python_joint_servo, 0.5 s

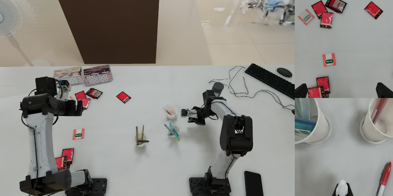R joints -3 105 70 -52 -26 -91, 340 -251 57, 7 44 -89, 100 -4 6, 7. L joints 12 77 98 -84 7 11, 276 347 307, 46 -2 -89, -2 -100 1, 95. Camera -128 7 976, 57 -1 -82, -1 -100 0
right.servo_j([-0.050, 1.839, 1.219, -0.900, -0.459, -1.586])
right.gripper.move(0.007)
left.servo_j([0.208, 1.349, 1.716, -1.473, 0.120, 0.191])
left.gripper.move(0.095)

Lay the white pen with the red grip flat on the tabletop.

right.servo_j([-0.032, 1.909, 1.164, -0.813, -0.430, -1.567])
right.gripper.move(0.002)
